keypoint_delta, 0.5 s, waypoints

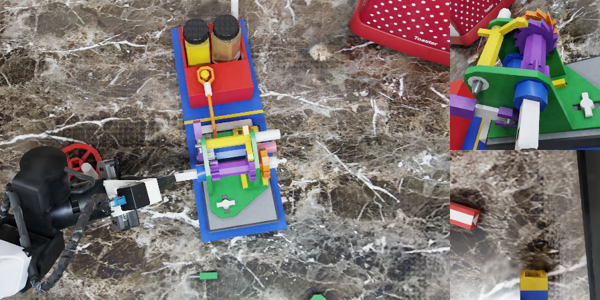R 502 811 357, 5 95 31, 99 -1 -14, 34. L -95 745 235, 89 29 35, 22 41 -89, 0. Camera 853, -1 93 36, 100 1 0

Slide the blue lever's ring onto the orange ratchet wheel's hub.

R496505499499500499491501502 L500500500501499500501499500
